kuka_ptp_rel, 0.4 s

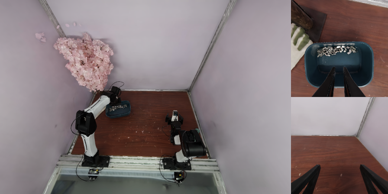R joints 3 89 11 68 10 -1, 363 -318 111, 97 -13 -22, -12 -99 7, 93. L joints -15 115 100 -53 -12 -25, 463 216 131, 38 9 -92, 20 -98 -1, 20. Camera -101 -86 930, 63 3 -77, 3 -100 -1

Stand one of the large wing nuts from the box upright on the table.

L: PTP_REL {A1 0.69, A2 1.85, A3 -0.11, A4 -1.75, A5 -3.71, A6 12.16}
L: GRIP(19.3)
